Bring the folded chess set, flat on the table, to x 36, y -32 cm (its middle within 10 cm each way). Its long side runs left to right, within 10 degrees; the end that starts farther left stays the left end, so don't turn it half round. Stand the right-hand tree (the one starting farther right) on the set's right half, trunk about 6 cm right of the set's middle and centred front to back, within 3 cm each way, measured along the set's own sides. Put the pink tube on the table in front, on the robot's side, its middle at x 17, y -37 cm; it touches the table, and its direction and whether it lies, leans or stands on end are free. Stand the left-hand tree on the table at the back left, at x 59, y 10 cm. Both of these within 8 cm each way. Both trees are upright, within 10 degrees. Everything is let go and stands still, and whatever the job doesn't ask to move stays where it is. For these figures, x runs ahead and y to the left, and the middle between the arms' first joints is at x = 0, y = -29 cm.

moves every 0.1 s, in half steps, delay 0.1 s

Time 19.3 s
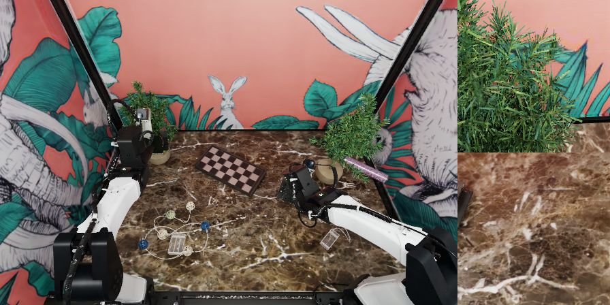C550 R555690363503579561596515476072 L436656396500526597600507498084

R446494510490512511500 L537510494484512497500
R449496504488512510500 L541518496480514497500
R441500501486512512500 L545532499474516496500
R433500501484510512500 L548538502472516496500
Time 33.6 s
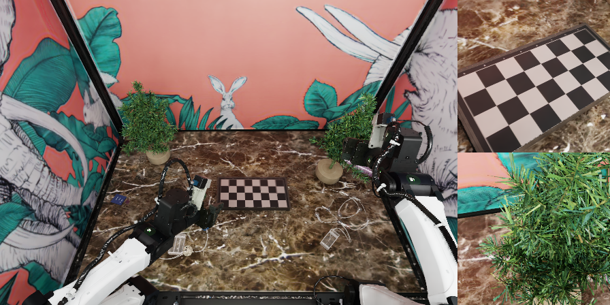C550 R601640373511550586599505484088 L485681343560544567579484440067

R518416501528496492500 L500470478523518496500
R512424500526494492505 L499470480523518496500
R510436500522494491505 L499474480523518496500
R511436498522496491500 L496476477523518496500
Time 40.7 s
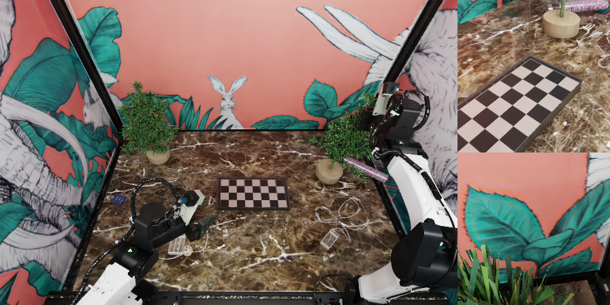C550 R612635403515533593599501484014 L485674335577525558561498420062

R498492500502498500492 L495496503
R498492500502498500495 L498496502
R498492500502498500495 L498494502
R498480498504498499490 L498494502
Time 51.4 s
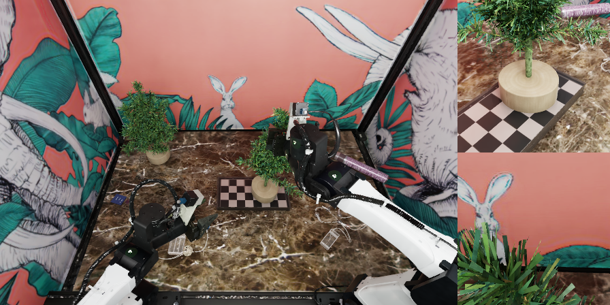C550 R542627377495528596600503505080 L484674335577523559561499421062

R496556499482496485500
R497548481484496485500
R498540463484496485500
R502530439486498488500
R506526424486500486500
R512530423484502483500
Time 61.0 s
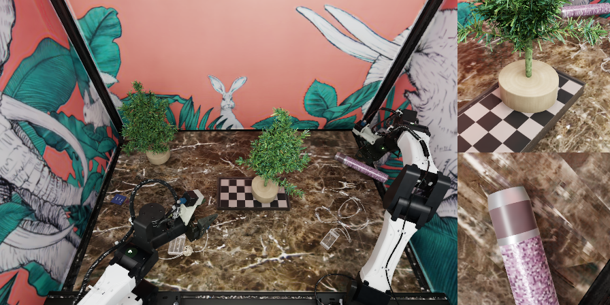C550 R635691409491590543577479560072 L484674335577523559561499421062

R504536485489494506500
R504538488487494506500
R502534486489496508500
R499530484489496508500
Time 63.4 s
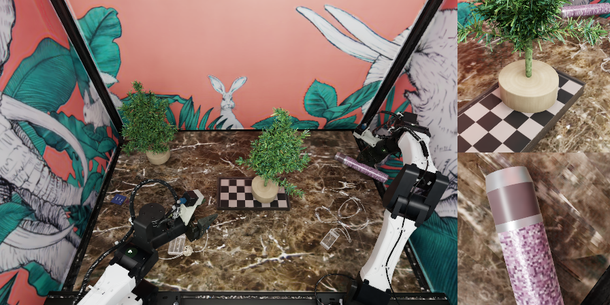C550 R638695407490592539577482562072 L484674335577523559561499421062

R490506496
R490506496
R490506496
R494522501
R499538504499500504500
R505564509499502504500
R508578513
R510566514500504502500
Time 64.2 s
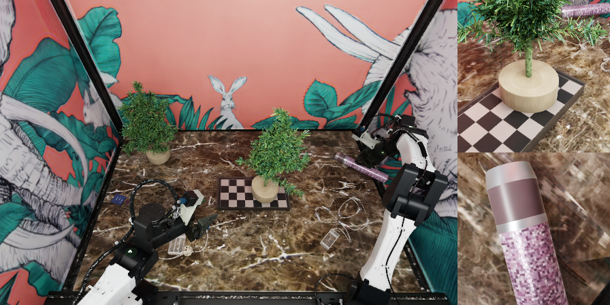C550 R638702408489592537577484562072 L484674335577523559561499421062

R510552514
R510540512
R509536509
R507532507
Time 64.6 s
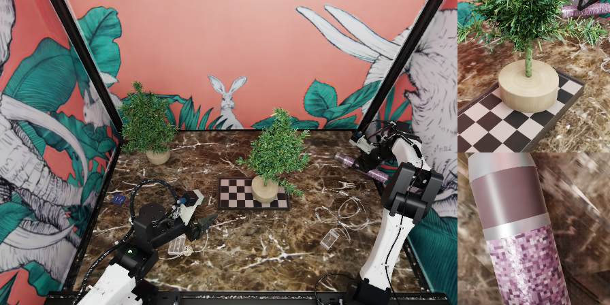C550 R639709409489592538577484562072 L484674335577523559561499421062

R505532505
R503528505
R504528503
R504530501
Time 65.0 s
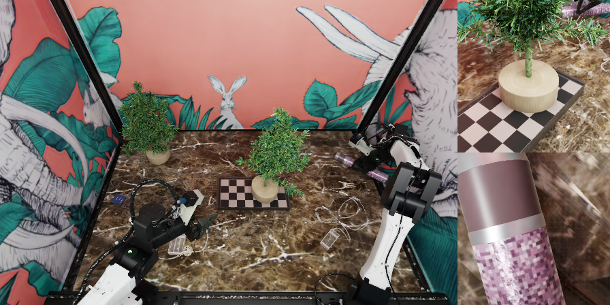C550 R639712410489592538577483562072 L484674335577523559561499421062

R502528500
R502526500
R502526500
R500522500500502502495
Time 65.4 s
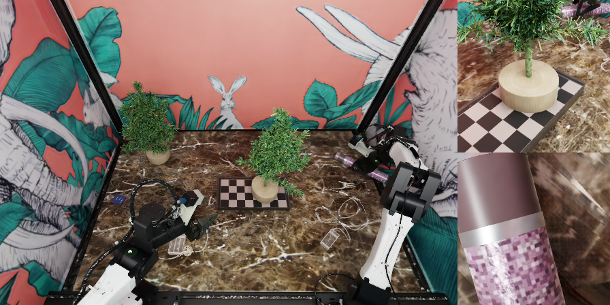C550 R640714410489592538577483561072 L484674335577523559561499421062

R500518498500502502495
R498516498500502502492
R500514498500502502492
R498512498500502502492
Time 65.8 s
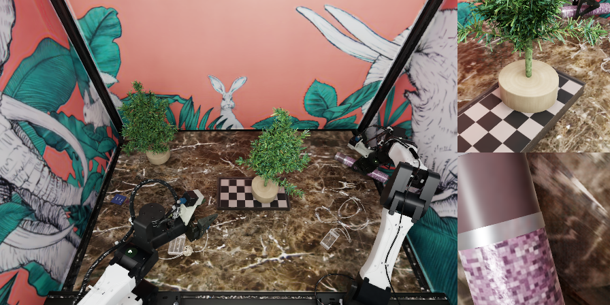C550 R640715410489592538577483561061 L484674335577523559561499421062

R498510498500502502492
R498510498500502502492
R498510498500502502492
R500510498500502502492
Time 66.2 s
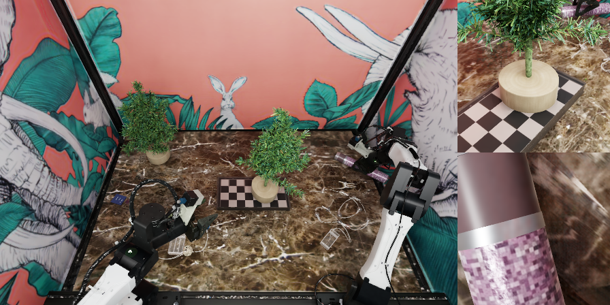C550 R640715410489592538577483561050 L484674335577523559561499421062

R500510498500502502492
R500510498500502502492
R498508498500502502492
R498510498500502502492
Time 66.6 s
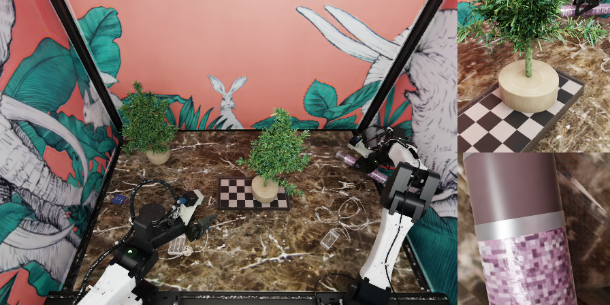C550 R640716410490592539577483561041 L484674335577523559561499421062

R499510496500502502495
R497510495497502504495
R497510493497502504506
R497510493
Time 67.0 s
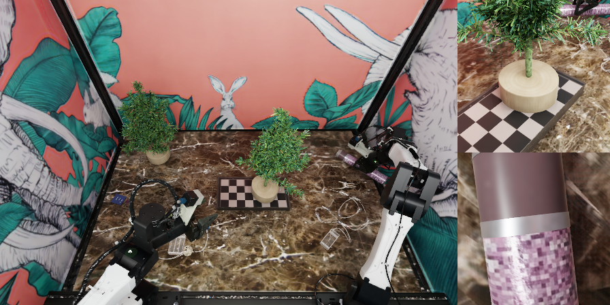C550 R640716411490591540577482561040 L484674335577523559561499421062

R497510493
R497510493
R497510493
R497510493
R497510493
R497510493
R497510493
R497510493
R495510493
R495510493
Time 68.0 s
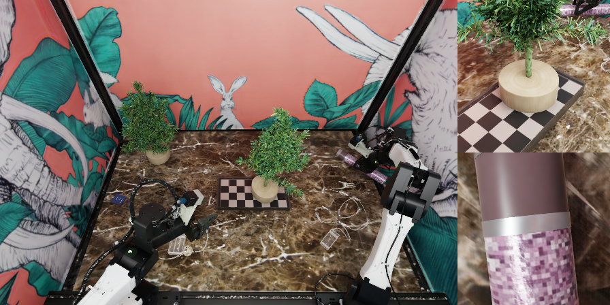C550 R641716411489591541578482561040 L484674335577523559561499421062

R497508493
R497508493
R491486492
R487462492498500500500
R476430484
R465398476498498498500
R456392457499490494500
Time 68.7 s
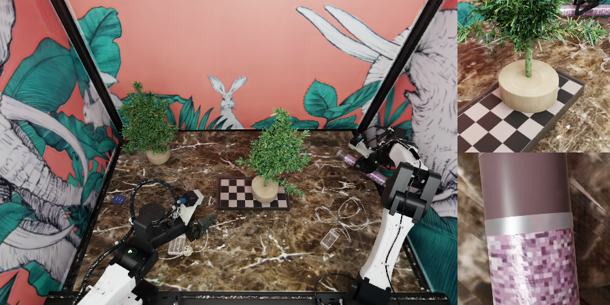C550 R639715407486592536579488560040 L484674335577523559561499421062

R454390448504484488500
R451398441506478487500
R469416469510480485500
R473432465512480486500
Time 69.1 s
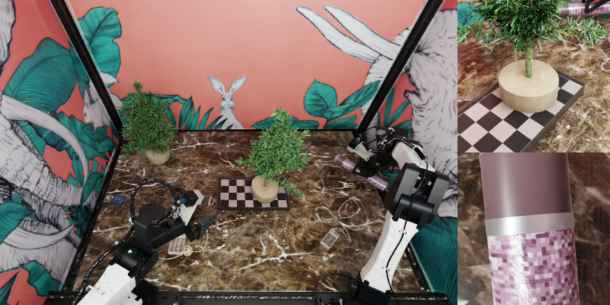C550 R631707397484594530576492564039 L484674335577523559561499421062

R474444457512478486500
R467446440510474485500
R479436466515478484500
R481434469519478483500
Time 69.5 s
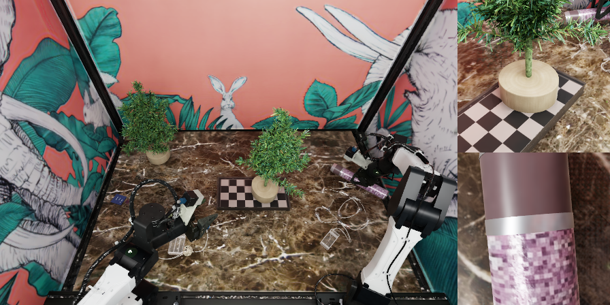C550 R626707385482595525571495570039 L484674335577523559561499421062

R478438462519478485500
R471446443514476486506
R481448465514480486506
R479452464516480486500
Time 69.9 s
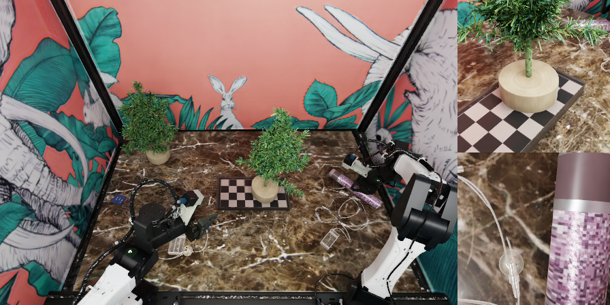C550 R621704376481595525566493575034 L484674335577523559561499421062

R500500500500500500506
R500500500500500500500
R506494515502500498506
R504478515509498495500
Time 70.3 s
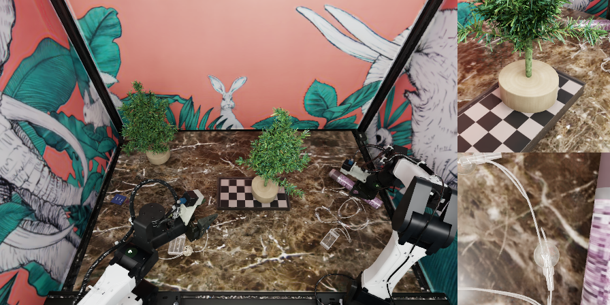C550 R620707373480596522566497575029 L484674335577523559561499421062

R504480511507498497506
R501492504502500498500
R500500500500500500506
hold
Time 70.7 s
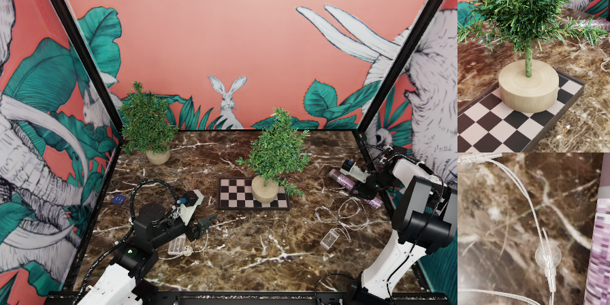C550 R620708373480596521566497575025 L484674335577523559561499421062

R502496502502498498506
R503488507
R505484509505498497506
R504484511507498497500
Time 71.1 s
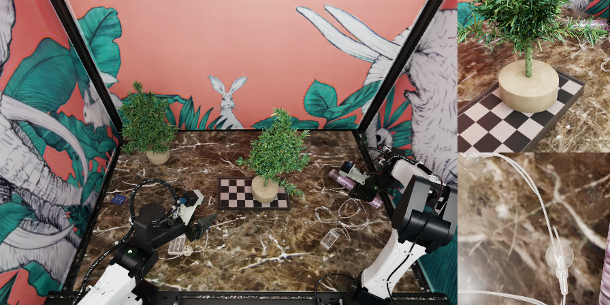C550 R619709372479596520566499575020 L484674335577523559561499421061

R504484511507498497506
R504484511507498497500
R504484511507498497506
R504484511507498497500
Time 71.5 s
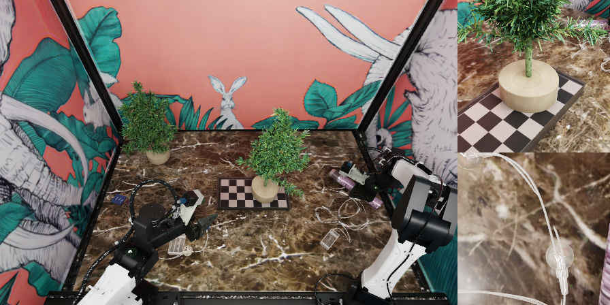C550 R619709372479596520566499575015 L484674335577523559561499421061

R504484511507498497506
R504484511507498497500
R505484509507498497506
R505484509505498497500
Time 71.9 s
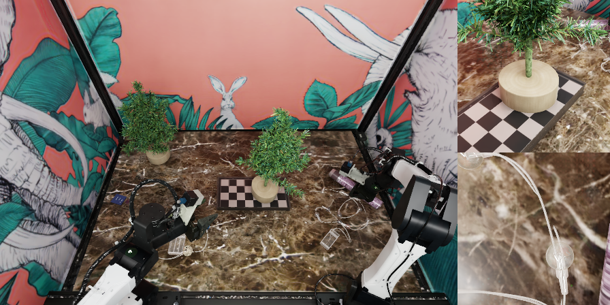C550 R619709372479596520566499575011 L484674335577523559561499421061

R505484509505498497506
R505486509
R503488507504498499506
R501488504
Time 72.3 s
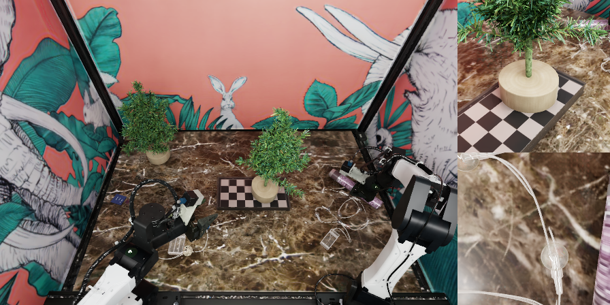C550 R620709372479596520566499575006 L484674335577523559561499421061

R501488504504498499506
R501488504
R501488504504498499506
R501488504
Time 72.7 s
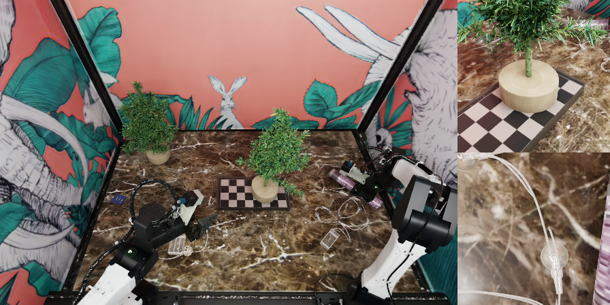C550 R620709372479596520566499575002 L484674335577523559561499421061

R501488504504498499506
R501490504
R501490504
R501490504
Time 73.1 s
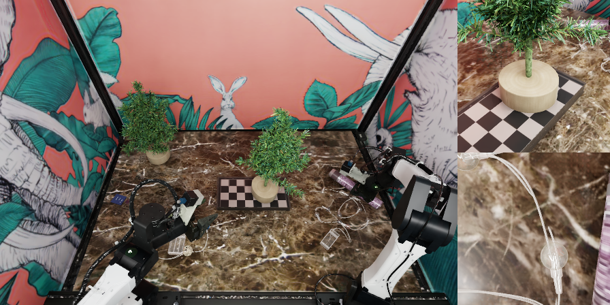C550 R620709372479596521566498575000 L484674335577523559561499421061

R501490504
R504474511502500498514
R508458515502502500514
R520446527505506507535
R525446532504512513527
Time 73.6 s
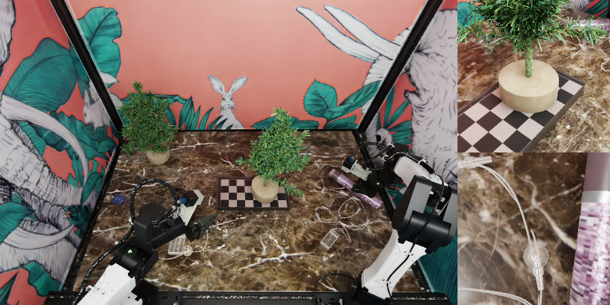C550 R622702376481595525566494575027 L484674335577523559561499421061

R521468524499514516530
R510498512493512519517
R498526500487510520509
R496532497487510520500
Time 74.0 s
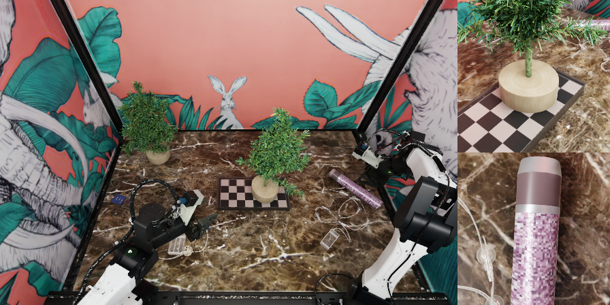C550 R626694381478592532570492571056 L484674335577523559561499421061

R498526500489510517500
R501520504492510515506
R503518509494508513506
R501522504492508511500
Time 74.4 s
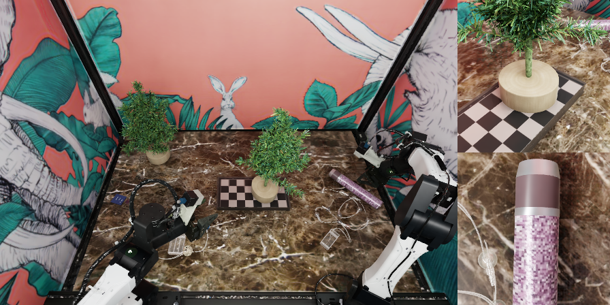C550 R627693383475591533572495569062 L484674335577523559561499421061

R498526500490506511500
R495528495491506509500
R495528495491504509500
R497528495491504509500
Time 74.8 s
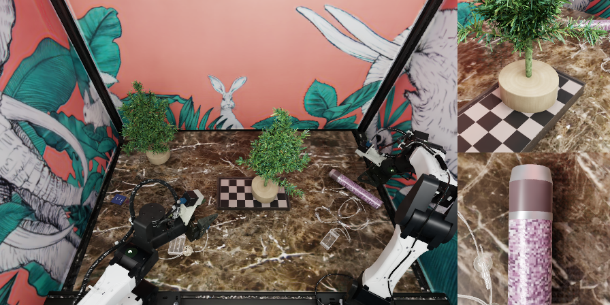C550 R628693383474591533573495568062 L484674335577523559561499421061

R497528495491504509500
R497530495489504506500
R497530495489504506500
R495530495489504506500
R495528495489504506500
R497528495489504506500
R497528495489504506500
R497528495491504507500
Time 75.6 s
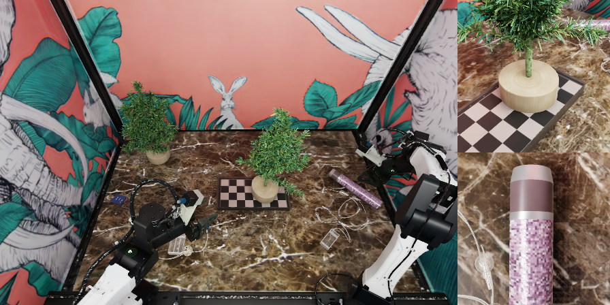C550 R628693383474591533573496568062 L484674335577523559561499421061

R497530495491504507500
R497530495489504506500
R495530495491504507500
R497530495491504507500
R497530495491504507500
R497530495491504507500
R497530495491504507500
R495530495491504507500
R497528495491502505500
